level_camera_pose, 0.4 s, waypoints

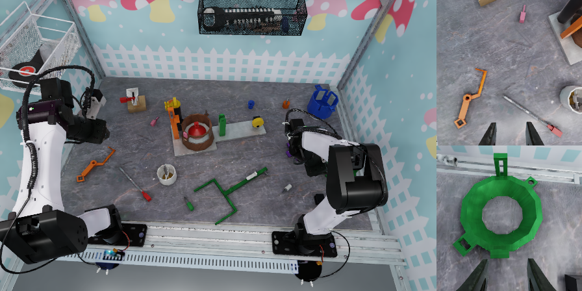R 382 778 428, 70 71 3, 5 -2 -100, 37. L -347 616 454, 10 87 48, 98 -1 -19, 27. Camera 845, 1 83 56, 100 -1 0
R596694357570571503505498400037 L413654364510587548598499481027

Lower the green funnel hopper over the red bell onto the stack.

R599699359570571506507501400038 L413654363510587548598499481028
